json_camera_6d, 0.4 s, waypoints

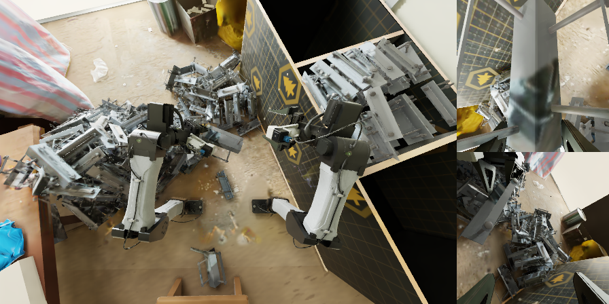R 130 -90 499, -78 -34 52, 12 -90 -41, 83. L -86 -61 591, 65 -10 75, -34 85 41, 55. Camera 887, 1 -26 -97
{"right": {"position": [0.130, -0.090, 0.499], "rotation": [-0.611, 0.261, -0.748, 0.120, -0.903, -0.413], "gripper": 0.083}, "left": {"position": [-0.086, -0.061, 0.591], "rotation": [0.678, 0.521, -0.519, -0.336, 0.847, 0.411], "gripper": 0.055}}

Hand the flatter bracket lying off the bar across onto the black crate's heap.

{"right": {"position": [0.130, -0.090, 0.499], "rotation": [-0.611, 0.261, -0.748, 0.120, -0.903, -0.413], "gripper": 0.083}, "left": {"position": [-0.057, -0.124, 0.556], "rotation": [0.495, 0.489, -0.718, -0.163, 0.864, 0.476], "gripper": 0.015}}
